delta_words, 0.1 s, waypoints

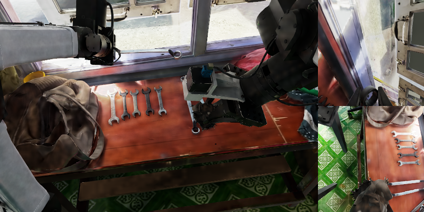R 75 336 274, -61 78 15, -5 -23 97, 24. L -179 390 598, -2 60 80, 10 -80 60, 24. Camera 558, -4 75 66, 100 6 0

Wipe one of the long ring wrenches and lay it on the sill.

R down 1 ccw 1 close 24 L left 50 down 30 away 20 tipnear 16 ccw 17 tipleft 6 close 24
